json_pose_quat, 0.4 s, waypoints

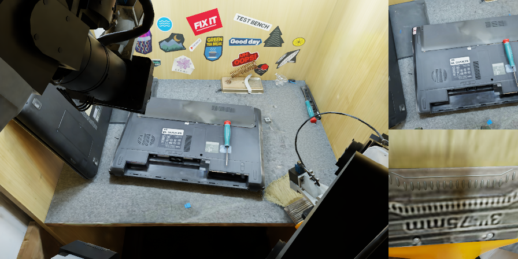R 106 -264 9, 1 -9 -100, 44 -90 8, 26. L 233 86 262, 58 -15 -80, -24 -97 0, 46. Camera -80 -2 550, 64 -1 -77, -1 -100 1
{"right": {"position": [0.106, -0.264, 0.009], "rotation": [0.043, 0.974, 0.224, -0.005], "gripper": 0.026}, "left": {"position": [0.233, 0.086, 0.262], "rotation": [0.040, 0.942, -0.113, 0.313], "gripper": 0.046}}

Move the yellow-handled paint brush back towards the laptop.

{"right": {"position": [0.113, -0.266, 0.041], "rotation": [0.065, 0.978, 0.199, 0.008], "gripper": 0.016}}
